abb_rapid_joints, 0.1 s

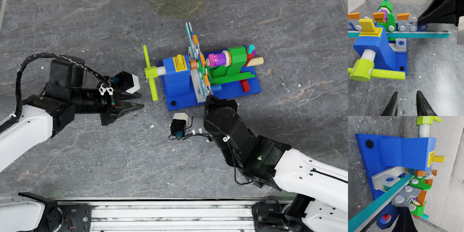R joints 53 72 30 6 34 -66, 276 -93 129, 84 20 -50, 50 9 86, 0. L joints -17 83 38 -6 48 42, 277 88 119, 19 -85 -50, -98 -22 1, 26. Camera 3 6 815, 32 -1 -95, -1 -100 1
T_ROB_R: MoveAbsJ [53.2,72.1,29.7,5.8,33.8,-66.2], vmax, fine, tool0;
T_ROB_R: g_MoveTo 0.0;
T_ROB_L: MoveAbsJ [-17.2,83.0,37.7,-5.6,48.4,42.1], vmax, fine, tool0;
T_ROB_L: g_MoveTo 26.0;

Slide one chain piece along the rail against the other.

T_ROB_R: MoveAbsJ [52.9,72.5,30.0,6.1,33.6,-66.5], vmax, fine, tool0;
T_ROB_L: g_MoveTo 25.6;
